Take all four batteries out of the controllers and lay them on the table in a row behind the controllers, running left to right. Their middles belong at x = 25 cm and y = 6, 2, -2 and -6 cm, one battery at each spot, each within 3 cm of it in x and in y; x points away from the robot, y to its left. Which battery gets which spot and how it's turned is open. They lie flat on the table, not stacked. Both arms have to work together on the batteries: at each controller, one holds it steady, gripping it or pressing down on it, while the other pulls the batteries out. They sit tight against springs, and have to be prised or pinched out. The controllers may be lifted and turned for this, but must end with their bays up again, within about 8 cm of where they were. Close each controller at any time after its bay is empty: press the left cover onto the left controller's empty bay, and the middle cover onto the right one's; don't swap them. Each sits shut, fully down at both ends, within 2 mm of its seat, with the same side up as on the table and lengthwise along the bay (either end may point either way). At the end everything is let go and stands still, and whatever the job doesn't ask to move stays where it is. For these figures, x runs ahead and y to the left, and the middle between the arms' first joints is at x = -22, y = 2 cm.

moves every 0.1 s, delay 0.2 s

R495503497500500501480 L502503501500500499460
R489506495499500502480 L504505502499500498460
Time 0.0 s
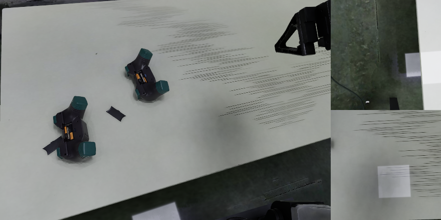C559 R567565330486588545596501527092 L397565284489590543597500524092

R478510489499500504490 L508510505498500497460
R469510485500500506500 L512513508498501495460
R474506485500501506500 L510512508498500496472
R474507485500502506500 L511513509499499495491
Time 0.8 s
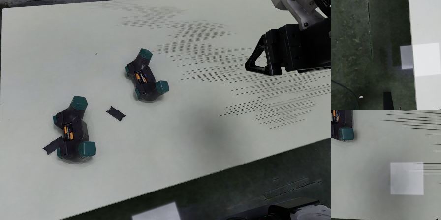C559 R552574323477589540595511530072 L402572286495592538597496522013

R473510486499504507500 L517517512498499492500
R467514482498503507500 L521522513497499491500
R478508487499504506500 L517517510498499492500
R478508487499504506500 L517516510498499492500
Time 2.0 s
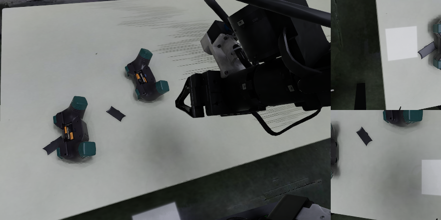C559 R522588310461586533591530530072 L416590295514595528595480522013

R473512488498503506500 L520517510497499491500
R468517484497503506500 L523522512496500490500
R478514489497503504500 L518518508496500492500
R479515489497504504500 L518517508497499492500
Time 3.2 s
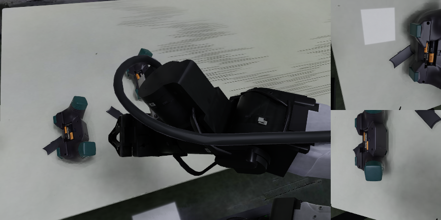C559 R494602296444578527582550527072 L431608303533593517590464525013

R480520496 L515511505497499493500
R486515497499502500500 L512508504498499495500
R489512499 L510506503498500496500
R490510502 L509505503499500496500
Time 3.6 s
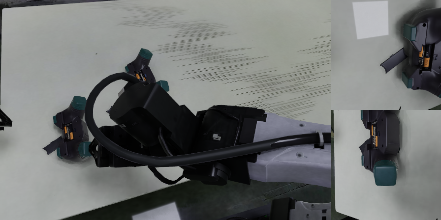C559 R485610294442577525581553525072 L435613305538591513588460526013

R491511502 L508504503499500496500
R493510501 L508504503499500497500
R493508501 L507503502499500497500
R495506501 L507503502
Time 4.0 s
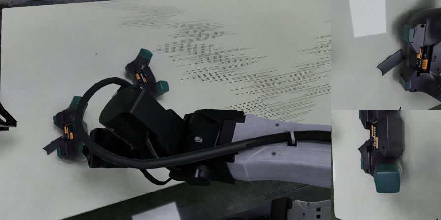C559 R482613295442577525581553524072 L436615306540591512587458527013

R495506501 L506502502
R494506501 L505502502
R494507501 L505502501
R496505500 L505502501
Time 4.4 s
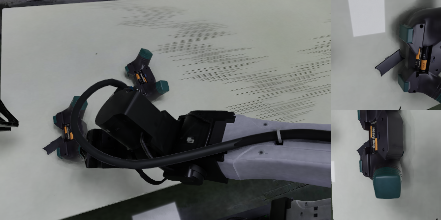C559 R481615295442577525581553524072 L436615306541591512587458527013

R497502500 L504501501
R498500500 L503501500
R498500500
R498500500
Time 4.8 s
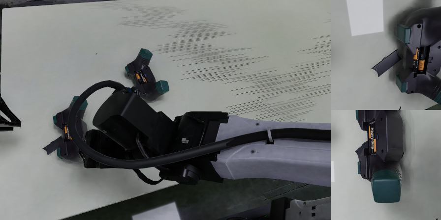C559 R480616296442578524581553524072 L437615306542590512586457527013

R498500500
R498500500
hold
hold
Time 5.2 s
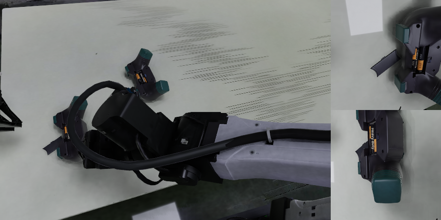C559 R480616296442578525581553524072 L438615306542590512586456527013

hold
hold
R497501502
R495503504
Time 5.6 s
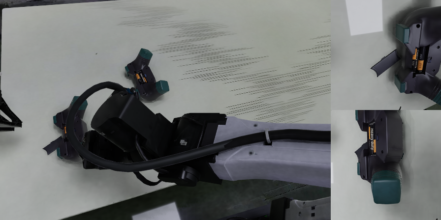C559 R480617296442578526582553524072 L438615306542590512586456527013

R492508507500499501500
R489510510
R489512511500498501500
R489512510
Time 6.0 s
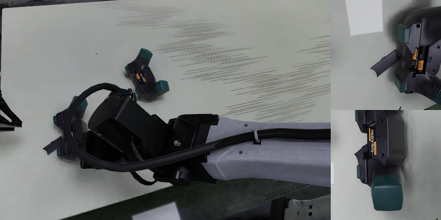C559 R478619296442577526581553524072 L438615306542590512586456527013

R490507510
R491502508499497501500
R490498507499497502500
R488496507500498503500
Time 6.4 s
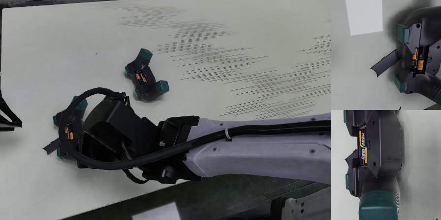C559 R476625298443578526582551525072 L438615306542590512586456527013

R488497507500498503500
R489498507500498503500
R490497506500498503500
R490496506500498503500
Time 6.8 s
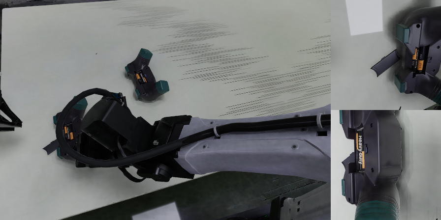C559 R474627299443578525582551525072 L438615306542590512586456527013

R491495506499498503500
R492493506
R493492505500499503494
R493491505500499503494
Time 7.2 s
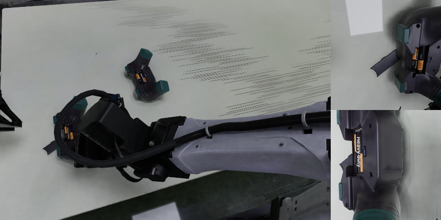C559 R473629300443578525582551525072 L438615306542590512586456527013

R494491505500499502488
R494492504499498502488
R496494504499499502488
R499498501499499500488
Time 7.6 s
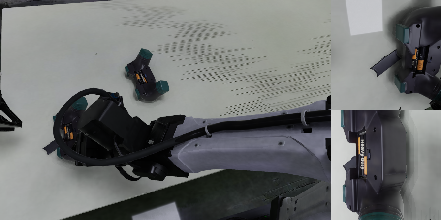C559 R472628300442577525581553525059 L438615306542590512586456527013

R500500500500499500488
R500500500500499500488
R500500500500500500488
R500500500500500500488
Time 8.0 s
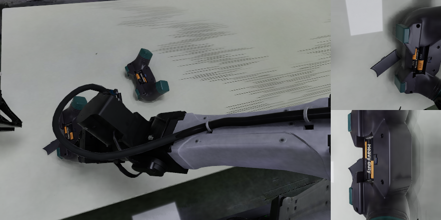C559 R471627301441577524580553526041 L438615306542590512586456527013

R500500500500500500488
R500500500500500500494
R500500500500500500494
R500500500500500500494
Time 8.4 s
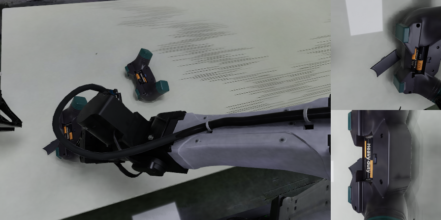C559 R471627301441577524580553526037 L438615306542590512586456527013

R500500500500500500504
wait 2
R502499500 L502501501
R503499499 L505502501
R507499497 L513505501500499501500
R511499496 L518508501
R515500494 L523510501499498502500
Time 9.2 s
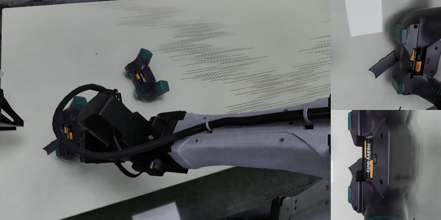C559 R471627301441577524580553526037 L439616307542590512586456526013

R519500492 L525511501499497502500
R518500493 L526512501499496503500
R516501494 L526513501499495503500
R512501495 L516509500498495503500
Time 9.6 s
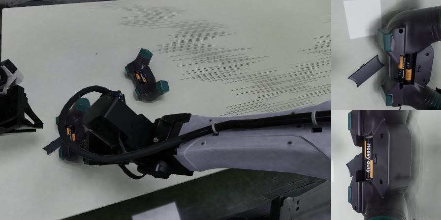C559 R474627300441577524580554526037 L448619308542590513587456524013

R510501496 L513510500498495503500
R509500496 L512510502499495503500
R509501496 L513511501498496502500
R509501496 L510511499498496502500
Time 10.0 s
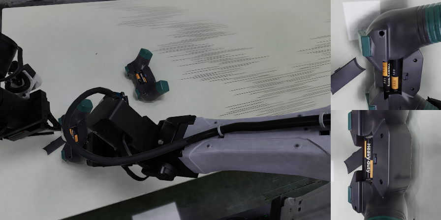C559 R475627299441577524580554526037 L456621308540590515587457525013

R509500496 L507511500498496502500
R507500497 L505510500498497502500
R504500498 L504509501499498502500
R502500499 L503510501
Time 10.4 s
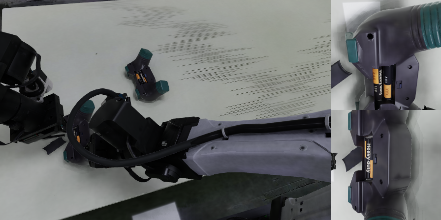C559 R476627299441577524580554526037 L461624308539591515587458526013

L502510500
L500509499498498502500
L498508500499498502500
L498507501
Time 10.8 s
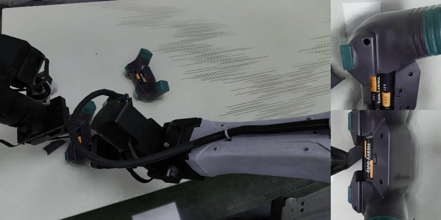C559 R477627299441577524580554526037 L462626308539591516587458527013

L498505500
L498504499
L498503500
L498503500
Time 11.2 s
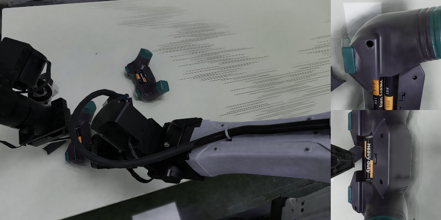C559 R477627299441577524580554526037 L462627308539591516587458527013

L498503500
L498503500
L499502500
hold
hold
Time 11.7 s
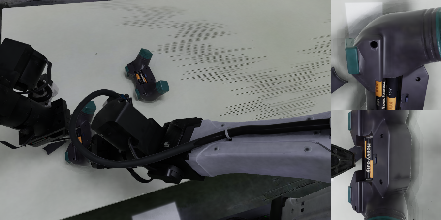C559 R477627299441577524580553526037 L462628308538591516587459528013

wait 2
L498505501499501501500
L497510501499502502500
L497508501499502502500
L498507502
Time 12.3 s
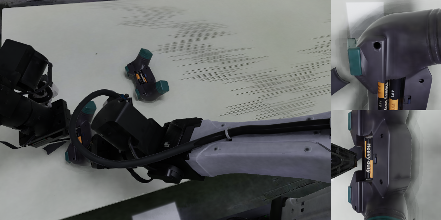C559 R477627299441577524580553526037 L462629308537592515587460529013

L499506503500503501500
L500506502
L500506501
L500504503
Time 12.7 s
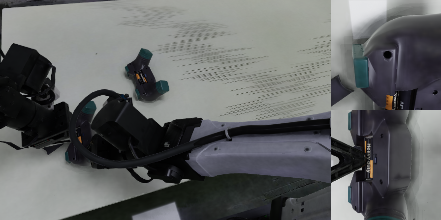C559 R477627299441577524580553526037 L461633308536593513588462529013

L500504503
L499504500
L499503499
L499503499
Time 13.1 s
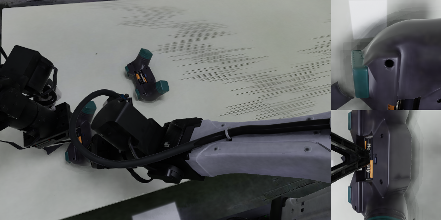C559 R477627299441577524580553526037 L462634309536592513588462529013

L499503499
L499503499
L499503499
L500503499
L501503499499501499500
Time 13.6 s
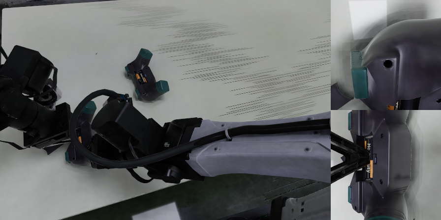C559 R477627299441577524580553526037 L462634309536592513588462528013

L502503500
L503503500498500498500
L502502499
L502502499
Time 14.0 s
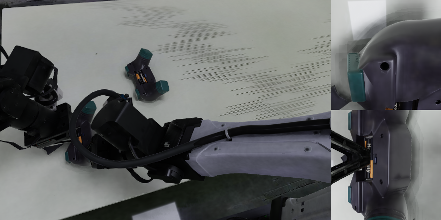C559 R477627299441577524580553526037 L462634309536592513588461526013

L501502500
L501502500
L501502500
L501502500
L501502500
L501502500
L501502500
L501502500
L501502500
L501502500
L501502500
L501502500499500499488
L501502500499500499488
L500502499498500500493
L500503499498500500493
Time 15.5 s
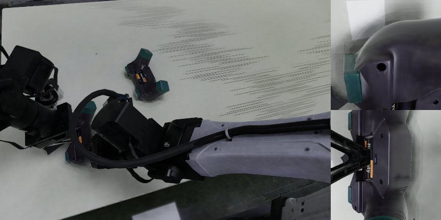C559 R477627299441577524580553526037 L463634309537592513588460526008

L500503500499499500493
L500502500
L499503499
L499503499
L499503499
L499503499
L499503499
L499503499
L499503499
L499503499
L499503499
L499503499
L499503499
L499503499
L499503499498499500514
L500503499498499500506
L499503499
L501502499
L501502499
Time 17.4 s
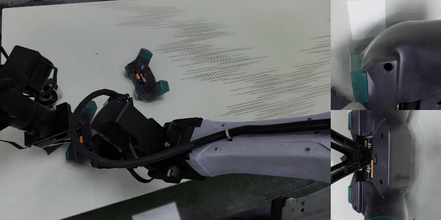C559 R477627299441577524581553526037 L462634309537592513588461527016

L501502499
L501502499
L502503499
L503505500
L503505500
L502505499
L502505499
L502505499
L502505499
L502505499
L502505499
L502505499
L502505499
L502505499
L502505499
L502505499
L502505499
L502505499498500499486
L502505499498500499486
L501505498498500500493
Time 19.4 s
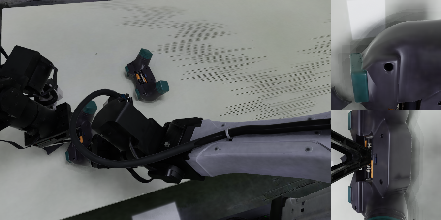C559 R477627299441577524580553526037 L462634309538592513588460526012

L501505499498500500493
L500506499498500501493
L500505499
L500505499
L500505499
L501505499
L501505499
L501505499
L501505499
L501505499
L501505499
L501505499
L501505499
L501505499
L501505499
L500498499500499500493
L500493500501499500493
L500492500
R500501500 L499488500502498501493
R501502500 L498484499503498501493
R501502499 L497482499503498501493
R501502499 L497480500504498501493
R502503499499500499500 L497480501504498501493
R503504500 L498480501504498501493
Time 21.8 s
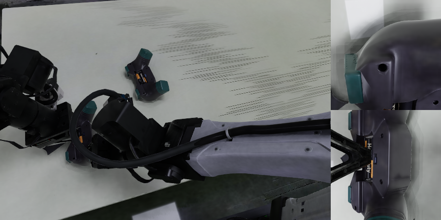C559 R477627299441577524580554526037 L463634309538592513588460526008

R504505500500501498500 L498480502505498501493
R504506499 L498480502505498501493
R505507500499501497500 L498480502505498500493
R506508500499501497500 L498480502505498500493
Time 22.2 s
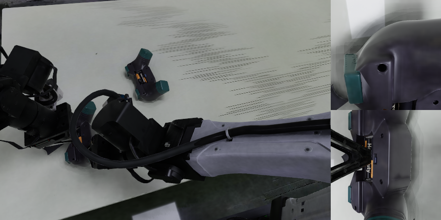C559 R477627298440577523580554527037 L462634309538592512588460527008

R505507501500501497500 L499481503505499500493
R505506501500502497500 L501485504504499499493
R505506501500502497500 L501493503
R505506502500502497500 L502499502
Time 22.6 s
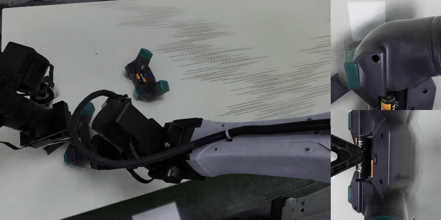C559 R477627298440577522579554527037 L461630308536592515588461527008

R505506502500502497500 L501500501
R505506502500502497500
R505506502500502497500
R505506501500502497500
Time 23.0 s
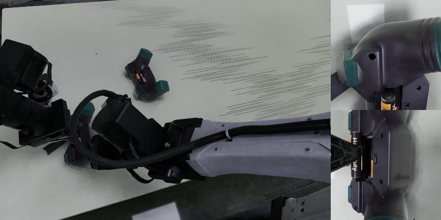C559 R477627298440577522579554527037 L461629309536592516588460527008

R504506501500502498500
R504505502500502498500
R504505502500502498500
R504505501500502498500
R503505501
R503504502
R503504502
R503504502
R503504501
R502504501
R503504501
R503504501
R502504500
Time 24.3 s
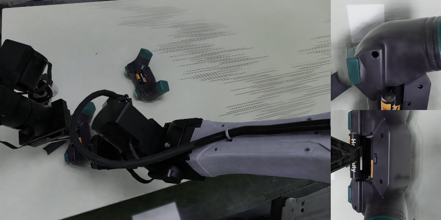C559 R477627298440577523580554527037 L461629309536592516588460527008

R502504500
R502504500
R502503500
R502503500
R502503500
R501503500
R501502500 L501495503
R500500501 L501491504
R499498501500500501500 L501481509499499499493
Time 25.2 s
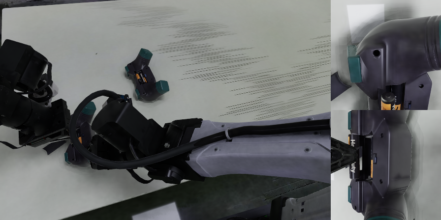C559 R477627298440577523580554527037 L461629309537592517588460527008

R498496501 L501475511
R498497501 L504473522500498497493
R498497501 L505477529499497496493
R498497501 L503487523498497496493
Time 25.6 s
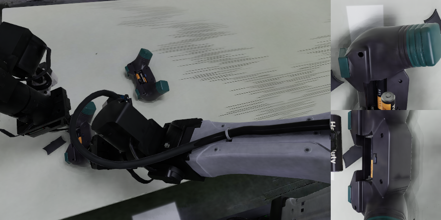C559 R477627298440577523580554527037 L462621313537591517588460527008

R498496501 L502495526497496496493
R498497501 L503499531497496496493
R498497501 L504501537497496495493
R498497501 L504505537497496495493
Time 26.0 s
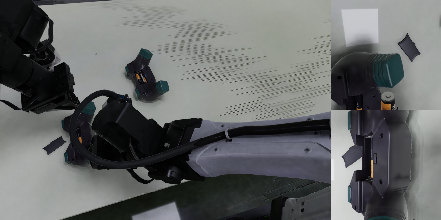C559 R477627298440577523580554527037 L464615323539590519586457528008

R498497501 L504506538497496494493
R498497501 L504508539497496494493
R498497501 L503507525497496495493
R498497501 L502514522497497496493
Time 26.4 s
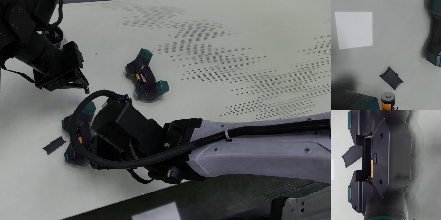C559 R477627298440577523580554527037 L467616337542589520583454531008

R498497501 L503520524496497496493
R498497501 L502523525497497497493
R498497501 L500532517496498497493
R498497501 L499532511496498498493
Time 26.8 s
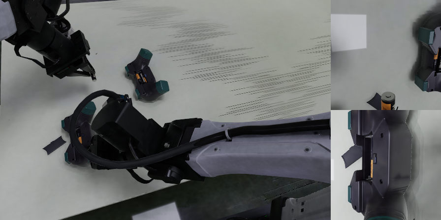C559 R477627298441577523580554527037 L468619347544587522581451533008

R498497501 L499529510497499498493
R498497501 L499522508498499498493
R499498501 L499519506
R499498500 L499517504
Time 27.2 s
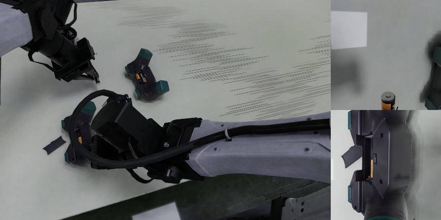C559 R477627298441577523580554526037 L469629351544588519580452535008

L498516502
L498518499497499499493
L498521497496499499493
L497521497496499499493
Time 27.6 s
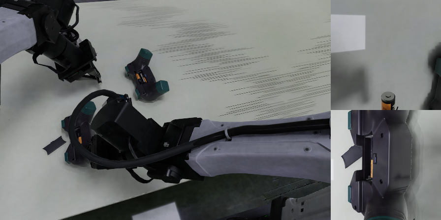C559 R477627298441577523580554526037 L469631353545587521580450534008

L497521495496499499493
L497522494496499499493
L497522492495499499493
L496520490494499499493
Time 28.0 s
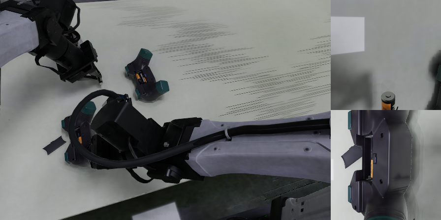C559 R477627298441577523580554526037 L470633355545586523580450533008

L497518491494499499493
L496517491494499499493
L496517491494499499493
L496517491494499499493
L497515492495499500493
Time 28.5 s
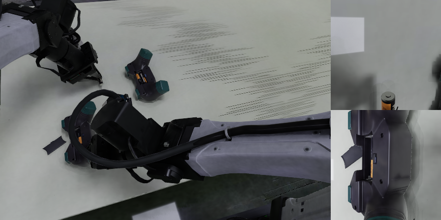C559 R477627298441577523580554526037 L470634355545586523579449534008

L498510495497500500493
L500503498
hold
hold
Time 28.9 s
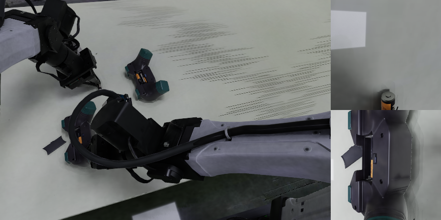C559 R477627298441577523580554526037 L469638353545587519579451537008

L500500499500500500514
L500500499500500500513
L500500500500500500510
hold
